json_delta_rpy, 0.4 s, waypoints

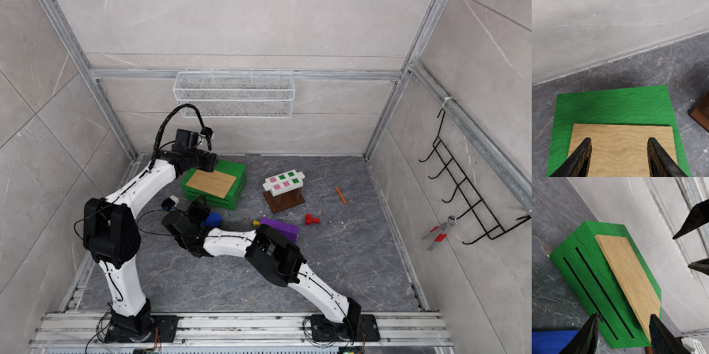R 384 177 125, 97 2 -23, 20 -58 79, 44. L 523 143 205, 69 -26 -68, -36 -93 0, 50. Camera -138 -54 877, 65 -1 -76, -1 -100 1

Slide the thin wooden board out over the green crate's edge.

{"right": {"position": {"x": 5.1, "y": 8.9, "z": 1.5}, "rotation": {"roll": 1.0, "pitch": -1.2, "yaw": 0.2}}, "left": {"position": {"x": -0.6, "y": 0.0, "z": -0.2}, "rotation": {"roll": 0.2, "pitch": 0.3, "yaw": -0.1}, "grip": 0.55}}
